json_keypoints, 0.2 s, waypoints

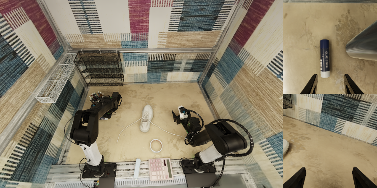R 345 -233 123, 96 22 -15, 25 -94 22, 75. L 359 322 92, 22 58 -79, 98 -15 16, 43. Camera -116 47 879, 64 -2 -77, -4 -100 -1
{"right": {"points": [229.0, -259.7, 140.1, 332.7, -188.2, 112.1, 356.6, -277.7, 133.3]}, "left": {"points": [333.3, 252.4, 186.6, 390.2, 316.8, 96.9, 328.3, 326.4, 87.0]}}

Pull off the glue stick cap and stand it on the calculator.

{"right": {"points": [229.1, -260.0, 140.1, 332.6, -188.4, 112.2, 356.7, -277.4, 133.2]}, "left": {"points": [347.7, 261.4, 183.4, 393.7, 323.6, 86.4, 330.8, 331.9, 82.7]}}
